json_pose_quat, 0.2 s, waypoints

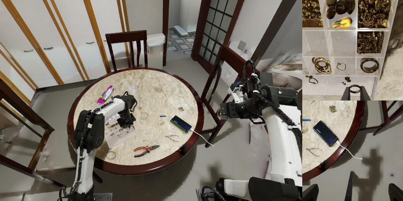R 269 -351 310, 46 2 -89, 0 -100 -2, 94. L 390 153 37, -4 1 -100, 49 -87 -3, 14. Camera -96 6 799, 69 -1 -72, -4 -100 -2
{"right": {"position": [0.269, -0.351, 0.310], "rotation": [0.011, -0.971, 0.001, -0.238], "gripper": 0.094}, "left": {"position": [0.390, 0.153, 0.037], "rotation": [0.009, -0.967, -0.256, 0.019], "gripper": 0.014}}

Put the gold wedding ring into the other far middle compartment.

{"left": {"position": [0.407, 0.188, 0.084], "rotation": [0.004, -0.973, -0.229, 0.007], "gripper": 0.010}}
